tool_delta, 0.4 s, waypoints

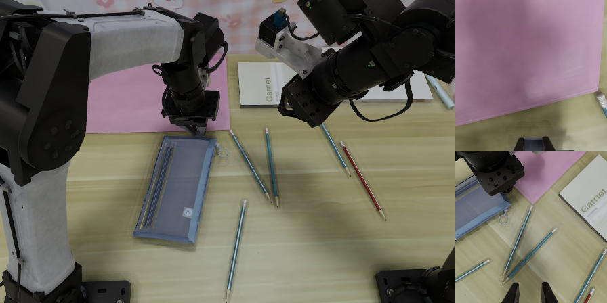R 103 399 316, -35 88 31, 68 1 73, 21. L -52 563 378, 11 99 -4, 98 -11 -14, 16. Camera 596, 1 87 50, 100 -1 0

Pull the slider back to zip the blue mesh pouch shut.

R493500494500499500501 L503480503513502499484
